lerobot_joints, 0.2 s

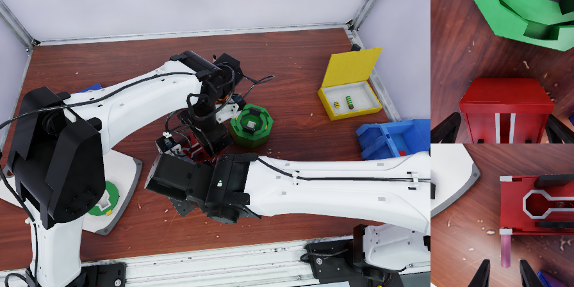R joints 69 99 66 -32 15 35, 180 60 82, 39 30 -87, 53 -85 -6, 31. L joints -44 124 102 -66 1 13, 303 6 51, 2 -3 -100, -85 -53 0, 94. Camera 10 11 617, 44 -5 -90, -9 -100 0
{"right_j1.pos": 69.0, "right_j2.pos": 98.7, "right_j3.pos": 66.2, "right_j4.pos": -31.9, "right_j5.pos": 15.5, "right_j6.pos": 34.7, "right_grip.pos": 33, "left_j1.pos": -44.4, "left_j2.pos": 123.9, "left_j3.pos": 101.6, "left_j4.pos": -65.7, "left_j5.pos": 0.7, "left_j6.pos": 13.4, "left_grip.pos": 99}

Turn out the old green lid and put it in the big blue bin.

{"right_j1.pos": 69.0, "right_j2.pos": 98.7, "right_j3.pos": 66.2, "right_j4.pos": -31.9, "right_j5.pos": 15.5, "right_j6.pos": 34.7, "right_grip.pos": 34, "left_j1.pos": -44.5, "left_j2.pos": 121.9, "left_j3.pos": 100.8, "left_j4.pos": -65.1, "left_j5.pos": 0.3, "left_j6.pos": 13.3, "left_grip.pos": 100}
